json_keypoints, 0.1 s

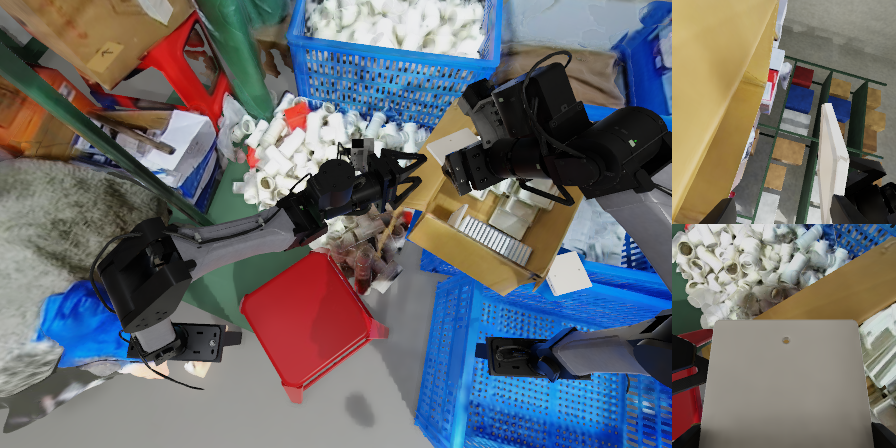R 327 -181 290, 45 19 -87, 45 -89 3, 86. L 329 -101 240, 43 -90 -9, 27 4 96, 54. Camera 37 25 803, 31 3 -95, 4 -100 -2
{"right": {"points": [272.8, -204.8, 394.5, 302.7, -134.1, 288.1, 350.6, -228.7, 291.6]}, "left": {"points": [277.4, 6.6, 250.2, 338.9, -100.0, 275.2, 318.6, -102.6, 203.9]}}

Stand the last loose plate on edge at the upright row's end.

{"right": {"points": [272.8, -204.8, 394.5, 306.2, -141.0, 288.3, 347.1, -221.8, 291.3]}, "left": {"points": [278.9, 9.7, 267.6, 340.1, -94.6, 301.9, 322.8, -101.7, 229.1]}}
